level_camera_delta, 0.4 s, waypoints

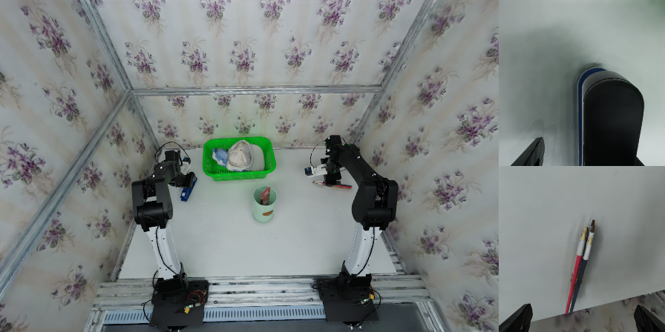R 383 779 584, 15 96 24, -2 -24 97, 88. L -316 861 595, 6 93 35, 99 0 -16, 58. Camera 888, 1 77 64, 100 -1 0

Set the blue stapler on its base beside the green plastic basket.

R500500500 L501417463500500500530
